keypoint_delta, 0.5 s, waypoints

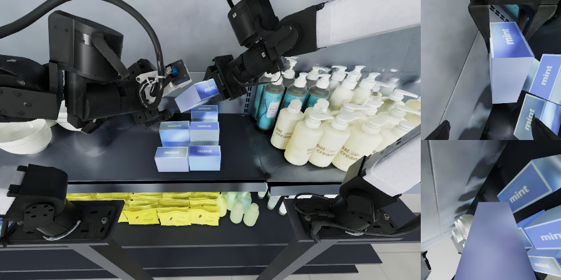R -1 209 441, -61 64 46, 43 76 -49, 40. L -100 184 372, 43 35 83, 38 76 -52, 75. Camera 404, 1 66 75, 100 -1 0

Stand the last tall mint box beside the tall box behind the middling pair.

R496496500504491509490487512 L512507502498503501504489501
